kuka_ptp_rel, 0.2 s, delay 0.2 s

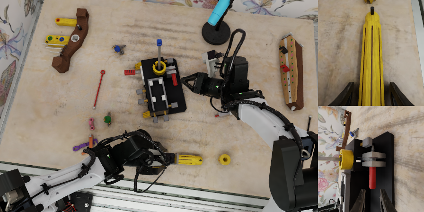R joints 16 121 71 5 -46 34, 440 -50 59, 27 83 -49, 18 -55 -82, 22. L joints -49 94 33 10 24 27, 174 -8 15, 5 -69 -72, -100 -8 0, 52. Camera 159 1 764, 25 4 -97, 13 -99 -1

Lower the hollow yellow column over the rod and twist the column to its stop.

R: GRIP(21.4)
L: PTP_REL {A1 -0.03, A2 0.19, A3 0.04, A4 -0.15, A5 -0.14, A6 -0.04}
L: GRIP(12.1)
